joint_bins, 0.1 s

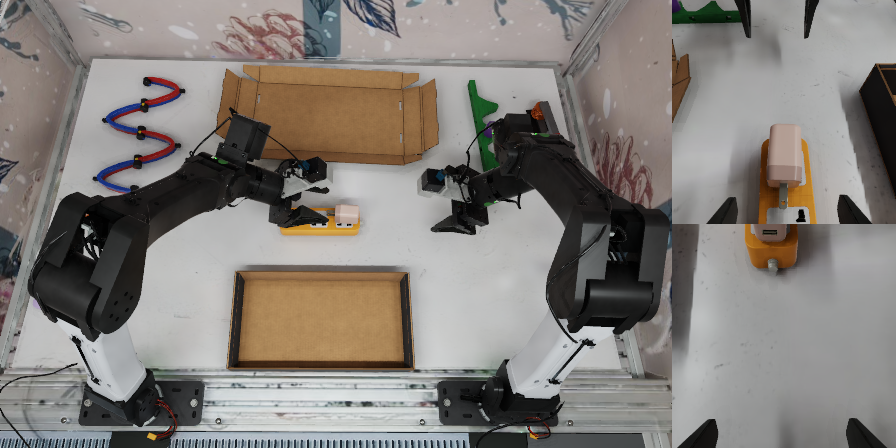R joints -1 110 76 -55 -36 -90, 343 -214 65, 1 60 -80, 100 -2 0, 75. L joints -24 112 71 -16 51 50, 340 4 94, -3 -85 -53, -100 2 2, 58. Camera -12 -4 847, 38 -2 -92, 0 -100 2

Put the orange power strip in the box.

128 128 128 128 128 128 211 124 131 140 112 117 130 161
